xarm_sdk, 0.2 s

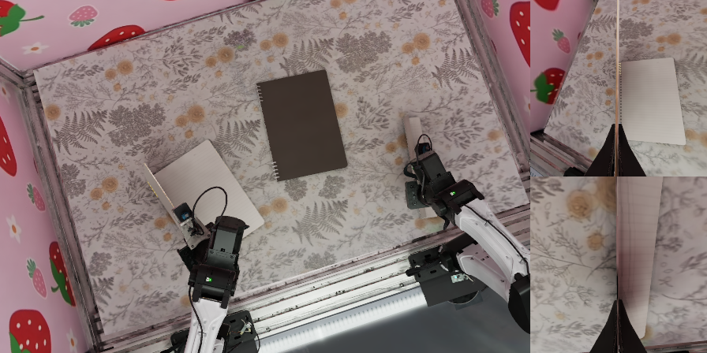R 181 -280 28, 18 -1 -98, -18 -98 -2, 1. L 243 269 161, 53 31 -79, 28 -94 -19, 4. Camera 178 118 1422, 11 -4 -99, -31 -95 0
right.set_servo_cartesian([180.5, -280.0, 28.4, -178.9, -10.4, -10.5])
right.set_gripper_position(11)
left.set_servo_cartesian([243.4, 268.8, 161.0, -166.5, -35.8, 8.4])
left.set_gripper_position(34)

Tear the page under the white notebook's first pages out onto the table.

right.set_servo_cartesian([179.6, -281.6, 27.4, -180.0, -11.3, -10.7])
right.set_gripper_position(372)
left.set_servo_cartesian([221.9, 261.3, 154.3, -173.3, -29.7, 15.2])
left.set_gripper_position(229)
